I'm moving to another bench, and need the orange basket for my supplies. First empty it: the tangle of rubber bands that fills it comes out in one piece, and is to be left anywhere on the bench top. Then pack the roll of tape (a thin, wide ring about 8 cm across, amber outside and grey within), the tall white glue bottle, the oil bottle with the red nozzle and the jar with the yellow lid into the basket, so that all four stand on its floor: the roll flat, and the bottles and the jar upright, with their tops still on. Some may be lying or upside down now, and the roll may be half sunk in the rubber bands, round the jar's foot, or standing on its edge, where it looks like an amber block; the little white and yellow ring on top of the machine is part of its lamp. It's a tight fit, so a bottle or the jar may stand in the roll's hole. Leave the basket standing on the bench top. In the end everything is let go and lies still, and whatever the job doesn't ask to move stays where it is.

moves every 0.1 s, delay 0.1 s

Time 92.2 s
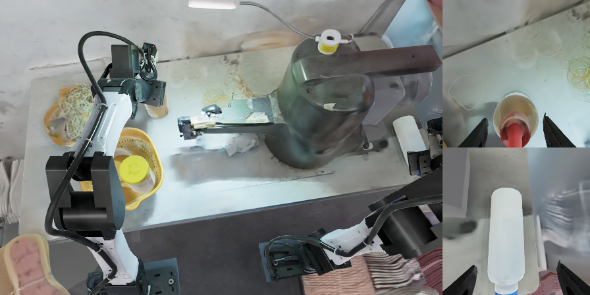C567 R642696333520571567593464509086 L457690376514582556597500476057

L497505497
L497505497
L497505497
L497505497
L497505497
L498505497
L498505497
L499505497
L499505497
L500505497
L499504497
L499503498
L500501499
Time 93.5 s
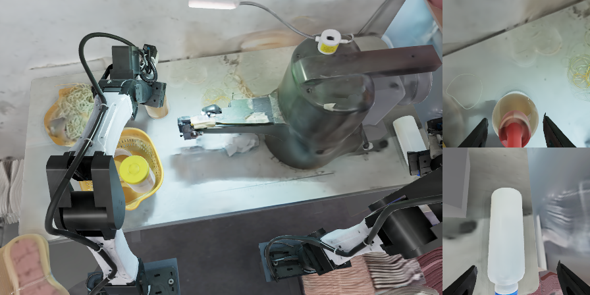C567 R642696333520571567593464509086 L457691376514583555597500476057

hold
hold
hold
L499500500500500500460
L500500500500500500460
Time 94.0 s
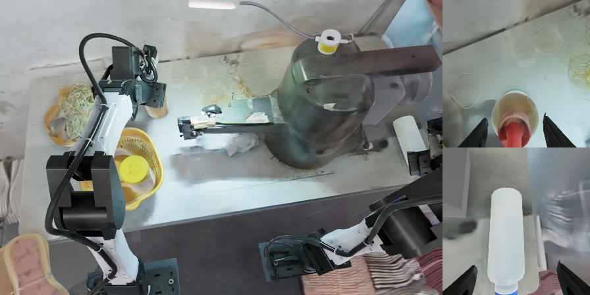C567 R642696333520571567593464509086 L457692376514583554597499476047

L500499500500500500463
L500500500500500500469
L500500500500500500469
L500500500500500500469
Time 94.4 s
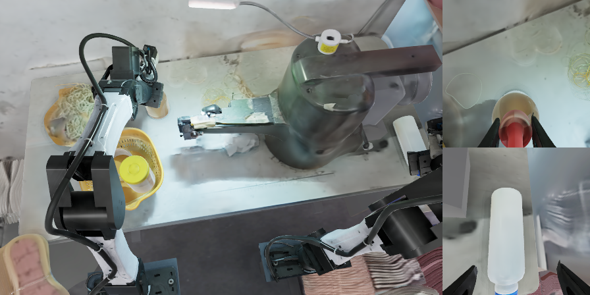C567 R642696333520571567593464509086 L457692376514583554597499476031

L500483499503500500490
L500467498506500500490
L499453494509500502490
L499439492513501505490
L497431490515501508490
L494433485514502511490
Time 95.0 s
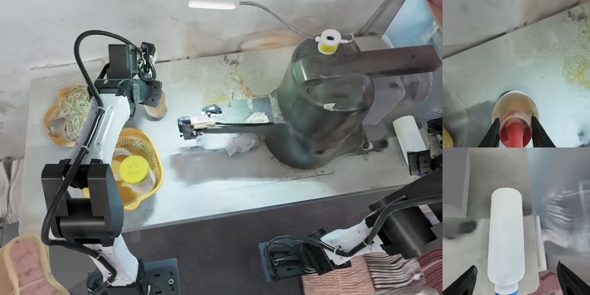C567 R642696333520571567593464509086 L457684373513581557597501476031

L493444479512503513490
L492450475511503514490
L490457470509503515490
L489459467509503515490
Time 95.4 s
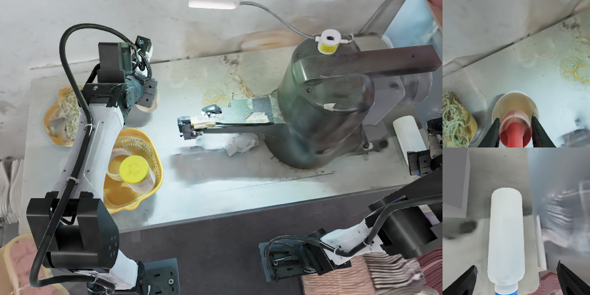C567 R642696333520571567593464509086 L455671367507577563596513475031

L487463465508503515490
L486466463508503515490
L486469462507504515490
L486471461507504514490
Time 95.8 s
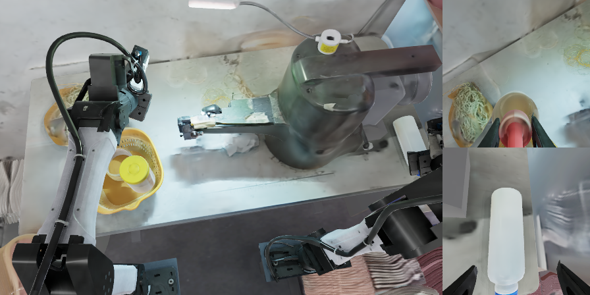C567 R642696333520571567593464509086 L452663355499575566593525473031

L486473461506504514490
L486475461506504513490
L485477461506504512490
L485480460505503511490
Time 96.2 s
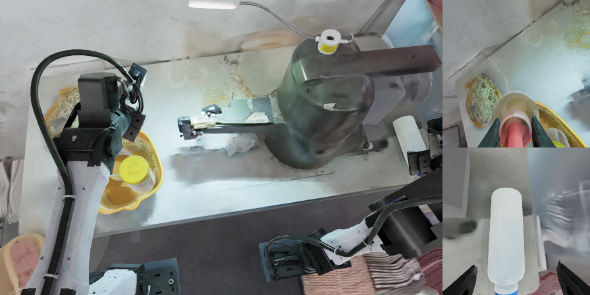C567 R642696333520571567593464509086 L450658342495573568588535469031

L483483460505503510490
L482485460505503509490
L483489460504503508490
L485491460504504506490
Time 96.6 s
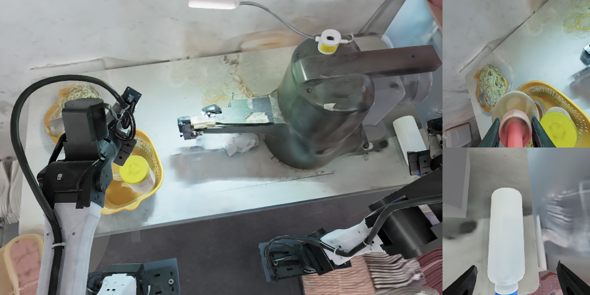C567 R642696333520571567593464509086 L446656329491572569584542467031

L488494460504505504490
L490496460505506502490
L493500462505508500490
L495504464504509498490
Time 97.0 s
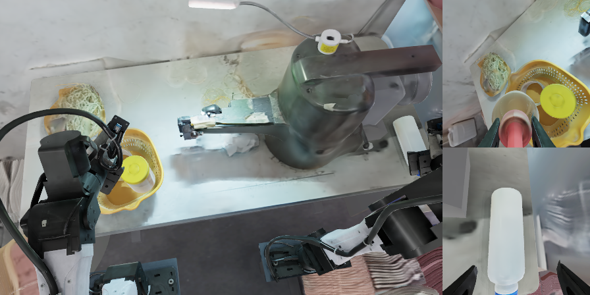C567 R642696333520571567593464509086 L440656315489570570583545467031

L498510471503510496490
L502513479503510495490
L506511486504511495490
L508505492504510497490
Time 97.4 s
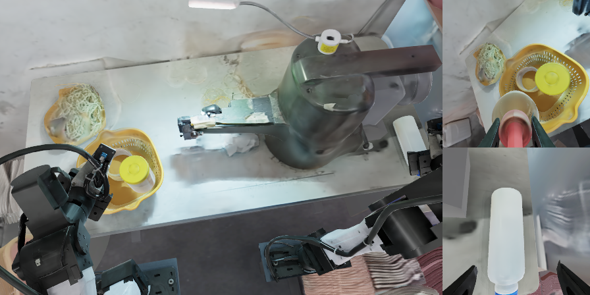C567 R642696333520571567593464509086 L436661304494571570585541466031

L508503496504509497490
L507503498505507497490
L506505498504506497490
L505504498504505498490
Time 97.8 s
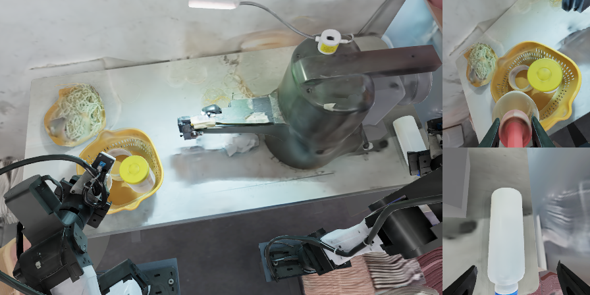C567 R642696333520571567593464509086 L437665302501571571585537462031

L504501499505505498490
L504501499505504498490
L504501500505504499490
L504499501505504499490
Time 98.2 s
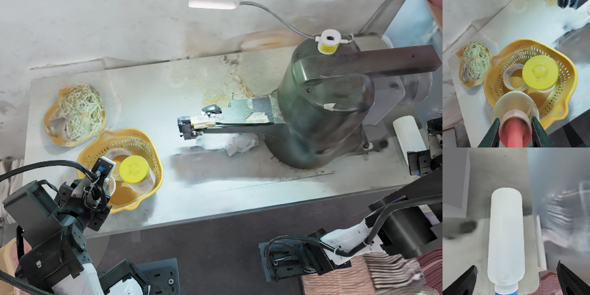C567 R642696333520571567593464509086 L437669302505571570586533461031

L503496501505503500490
L502494501505503501490
L502493502505503501490
L502493502505503502490
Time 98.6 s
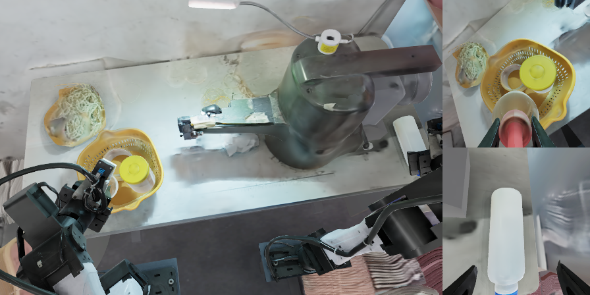C567 R642696333520571567593464509086 L438670301507570571586532460031

L502493501504502502490
L502494501504502501490
L502495501503502501490
L501496501
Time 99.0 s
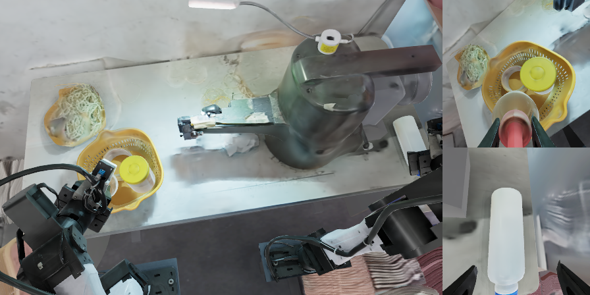C567 R642696333520571567593464509086 L438669302507569572585533460031

L501498500
L500498500
hold
hold
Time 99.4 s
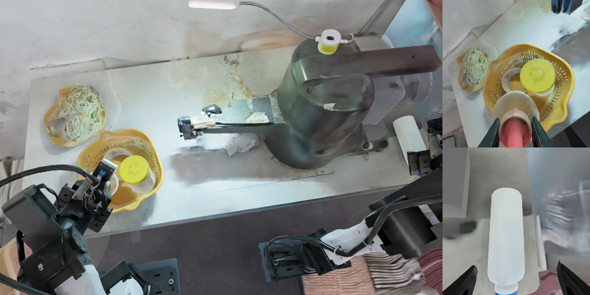C567 R642696333520571567593464509086 L438669302508568573584534459031

hold
L497511504495499496490
L495522507489500491490
L494533508484500487490
L494537507482500486490
L496532505485500489490
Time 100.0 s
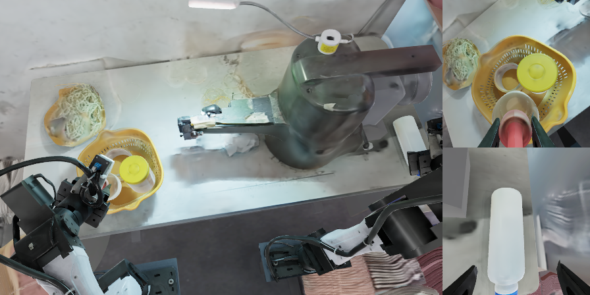C567 R642696333520571567593464509086 L436676304515575564587521456031

L498526505488500491490
L499517503492500494490
L500514505495501496490
L500512506496502497490
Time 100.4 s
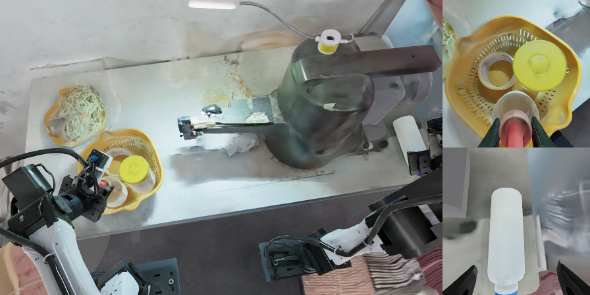C567 R642696333520571567593464509086 L435684306523581554589506454031

L500513506496502497490
L502510504496502497490
L502508504497502498490
L503508504498502498490
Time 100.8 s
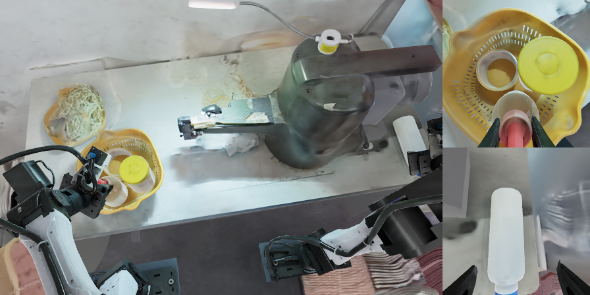C567 R642696333520571567593464509086 L434688307525582551589502454031

L503508504497502498490
L504509504497502498490
L504510504496503498490
L504508503497502498490
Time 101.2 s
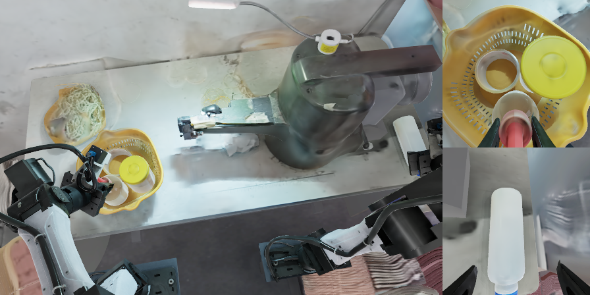C567 R642696333520571567593464509086 L433690309527582550588500453031

L504506501498502498490
L503504501
L504504501
L504504500
L503504500
L503503500
L503503500
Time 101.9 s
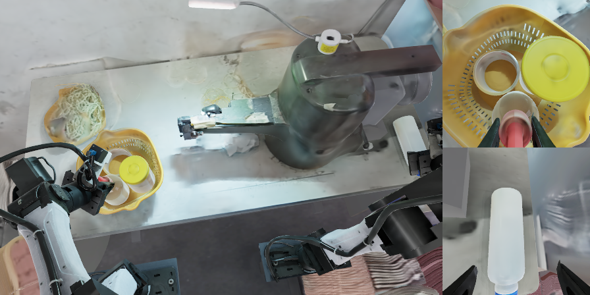C567 R642696333520571567593464509086 L433691309528582550588499453031

L503503499
L502503499
L502503499
L502503499
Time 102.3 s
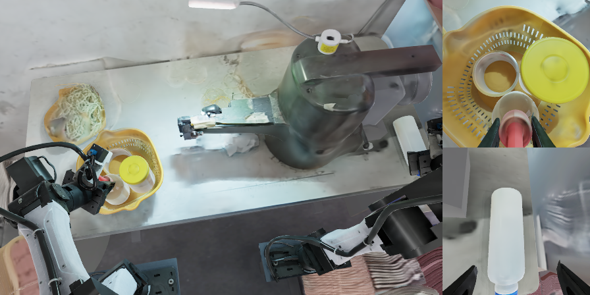C567 R642696333520571567593464509086 L434691310529582550588498452031

L502503498
L501503498
L501503498
L501503498
L501503498
R500500500500500500486 L501503498498500500515
R500500500500500500486 L501503498498500500515
R500500500500500500493 L501503498498500500513
L499500498
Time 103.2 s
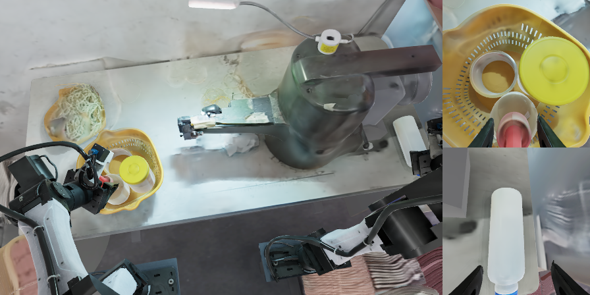C567 R642696333520571567593464509073 L434691310530582548587497451044

L499499498
L499499498
R500510500499500502500 L499485499506499505500
R499521500498500505500 L500471499512499509500
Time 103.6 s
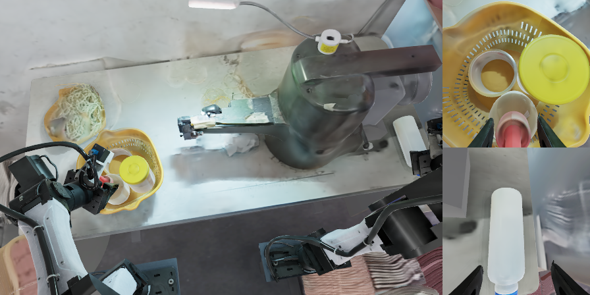C567 R642696333520571567593464509073 L434691309529583548587497451044

R499530499497500507500 L500460499517499513500
R499532499497500507500 L501459499518500513500
R500520500498500503500 L501475499511500508500
R503515501 L501478498510500507500
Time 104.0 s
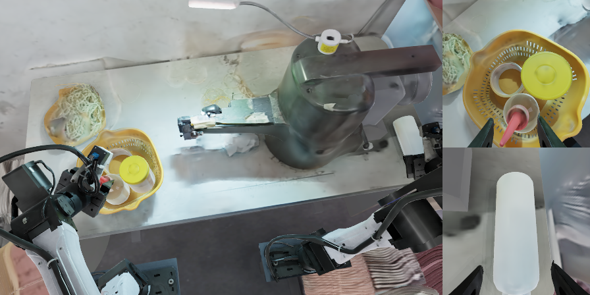C567 R641705332515575565595471511073 L435679309518576562586518453044

R505513501 L502479497510499507500
R504517500 L503476496511499508500
R502514499 L502484498508500505500
R501508498 L501488499506500504500
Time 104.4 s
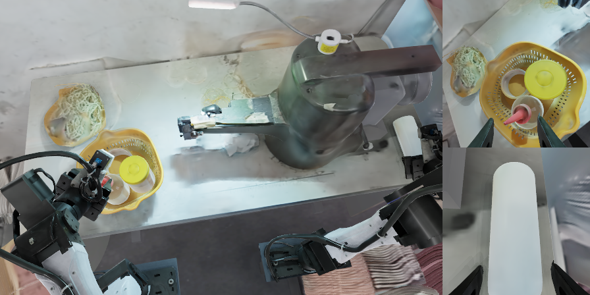C567 R643708333515575565595471511073 L436672307512570570584531455044

R500504498 L500489499505499504500
R500504498 L501488499506499503500
R500504498 L501488499506499504500
R500504498 L500489499505500503500
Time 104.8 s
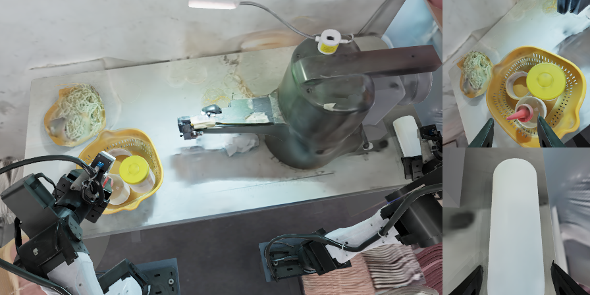C567 R643709333515575565595471511073 L436669307509567574583537457044

R499504498 L500491499504499503500
R499504498 L500490499505499503500
R499504498 L500490499504499502500
R499503499 L499493500503499501500
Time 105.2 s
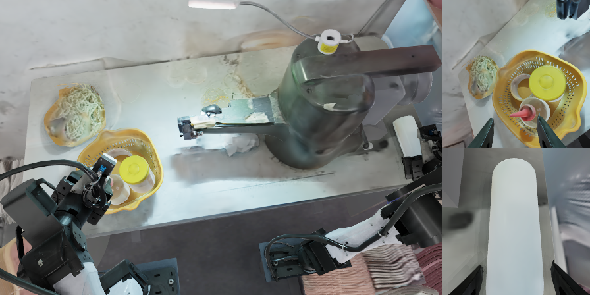C567 R643709333515575565595471511073 L437666306506563577581542459044

R498502499 L499496501
R498502499 L499496501
L499496501
L499497502
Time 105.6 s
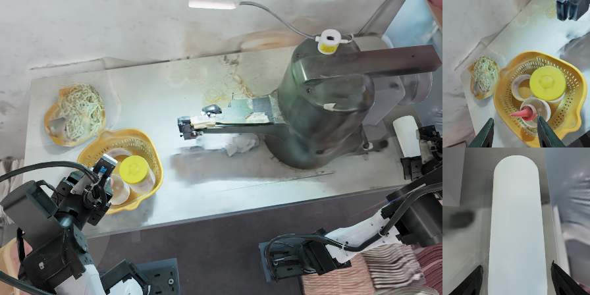C567 R643710333515575565595472511073 L437665305506563578581543459044

L499497502
L499497501
hold
hold
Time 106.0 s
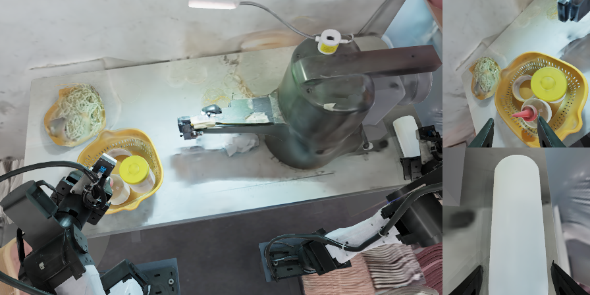C567 R643710333515575565595472511073 L437665306505562578581543460044

hold
R501499500500500501460
R501499500500500501460
R501499500500500500460
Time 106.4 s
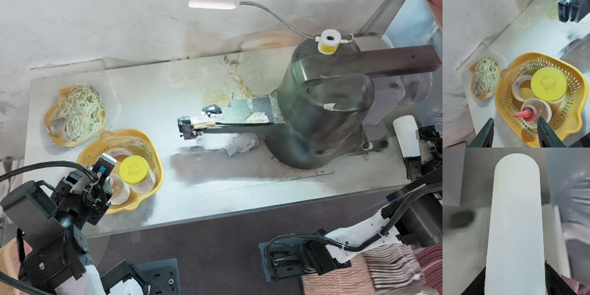C567 R643710333515575565595472511057 L437665306505562578581543460044

R500499501500500500460
R500499501500500500460
R501482501501500497490
R502464500503500493490
R499452495499501488490
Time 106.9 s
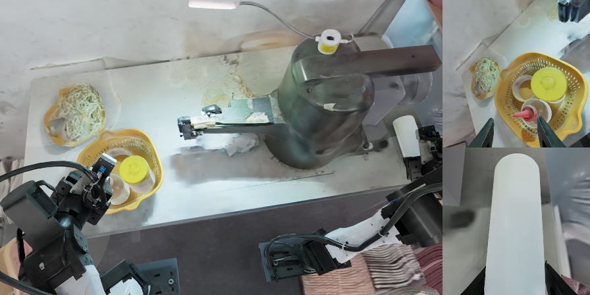C567 R642710333514575564595472511057 L437665306505562578581543460044

R497443492495501483490
R490448484491500481490
R483460480488498482490
R478472473485496484490
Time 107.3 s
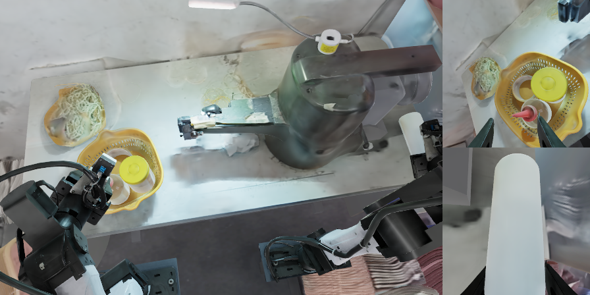C567 R639696328524577559592462512057 L437665306505562578581543460044

R477478470484495484490
R476480470485492483490
R476481469485490483490
R475483469485488484490
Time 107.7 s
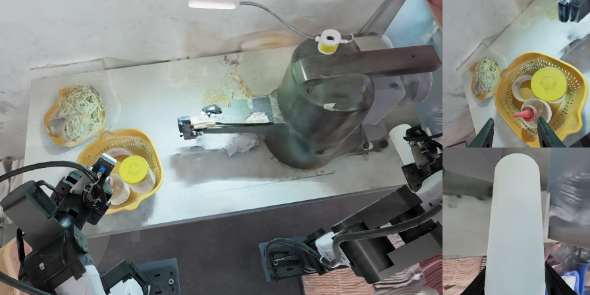C567 R630691318531583547586455524057 L437665306505562578581543460044

R475485469485486485490
R474486470486484486490
R474487471486483486490
R471488474486481486490
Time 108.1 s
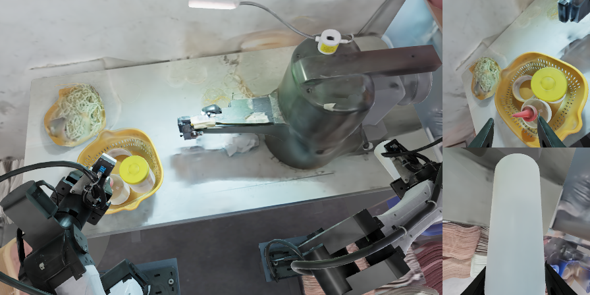C567 R620688308533586538576451544057 L437665306505562578581543460044

R470489475487480487490
R467489480487479487490
R466490484488478488490
R465491488488478488490
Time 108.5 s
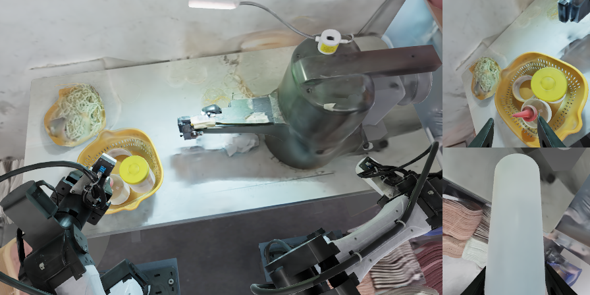C567 R608685299535588533560452564057 L437665306505562578581543460044

R463492492489477489490
R462493495490476489490
R463493497491477489490
R463493500492477490490
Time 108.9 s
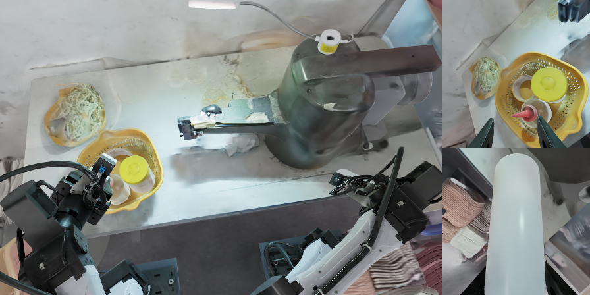C567 R594682297534588533536455582057 L437665306505562578581543460044

R464494501493479491490
R466493504494480491490
R469491506495483491490
R472490509496486491490
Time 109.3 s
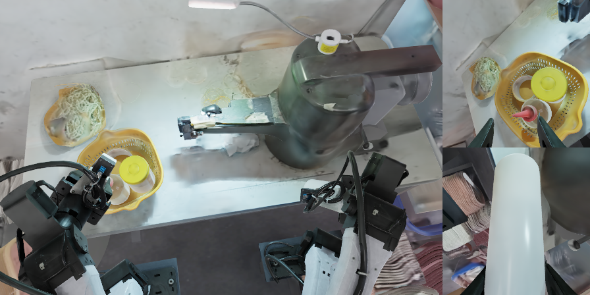C567 R578683297527590534502465593057 L437665306505562578581543460044

R475488512497489491490
R475485517500491490490
R473484519503490491490
R471482521506490492490
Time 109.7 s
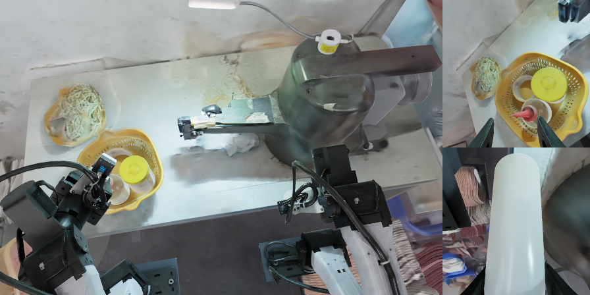C567 R566683299525592530473477593057 L437665306505562578581543460044

R470481522508489493490
R468482523508488493490
R466482523508487493490
R465482524508486493490
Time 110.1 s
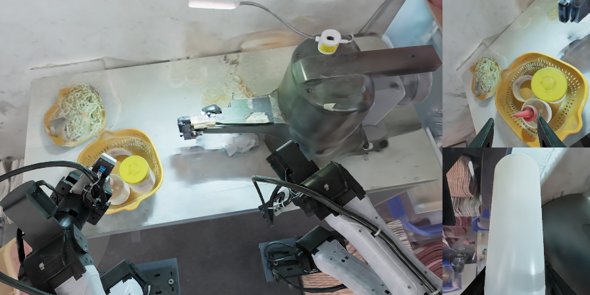C567 R554682304527590535451481585057 L437664306505562578581543460044

R463482524509486494490
R461482524510486494490
R460482524510485495490
R459483523510486494490
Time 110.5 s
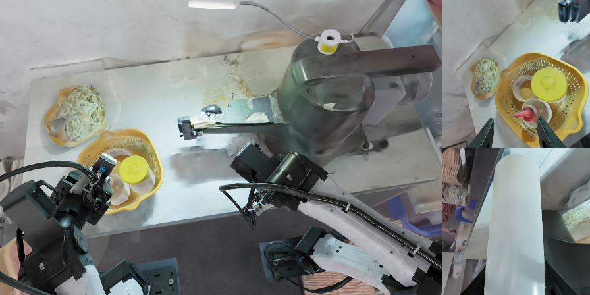C567 R541680308528587541434487574057 L437664306505562578581543460044

R459482522511486494490
R458482521511487492490
R458482521511487492490
R457483519512489492490
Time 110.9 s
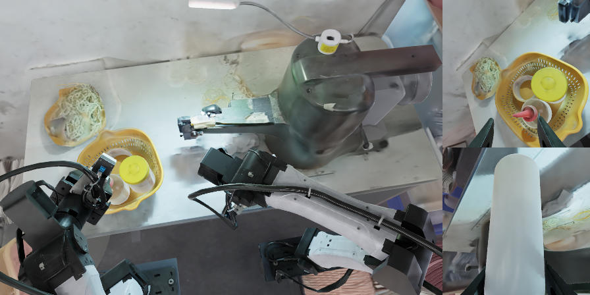C567 R528679313528583549422491561057 L437664306505562578581543460044

R456483517512490492490
R456485510513492491490
R456487505514494491490
R460491497514497492490
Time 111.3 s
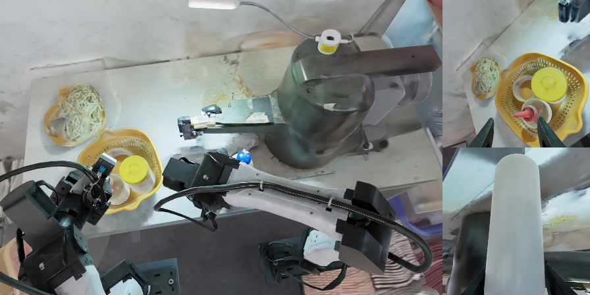C567 R513679314531576557413499550057 L437664306505562578581543460044

R463493496515500494490
R472492497514502498490
R480498502512502502490
R487501505510502505490
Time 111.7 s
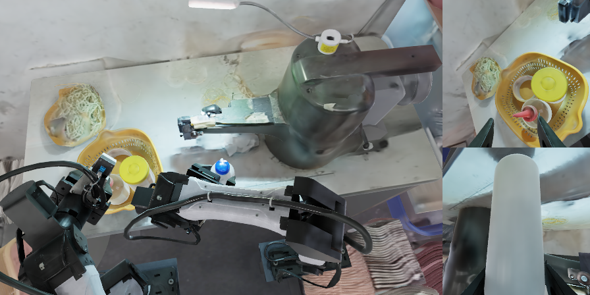C567 R504681310539567563412507547057 L437664306505562578581543460044

R490503505509501504490
R493504504507500502490
R495502503506499501490
R498502504506499501490
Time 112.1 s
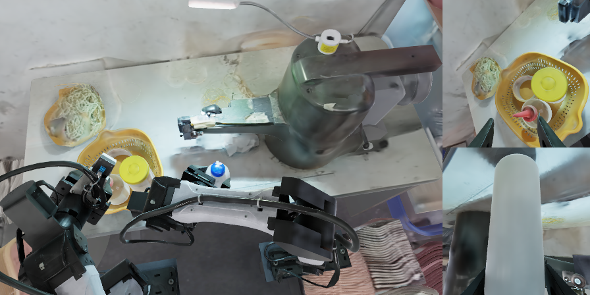C567 R501684311539566564413503549057 L437664306505562578581543460044

R499503503506499501490
R500505503505499500490
R499505503505499500490
R499505503505499500490
